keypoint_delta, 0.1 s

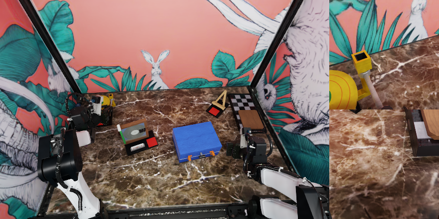R 353 776 403, 5 62 78, 100 -1 -5, 96. L -302 690 576, 35 25 90, 93 0 -36, 28. Camera 827, -1 78 63, 100 1 0

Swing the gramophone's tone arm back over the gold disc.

R500500500 L502502502502498500494498503
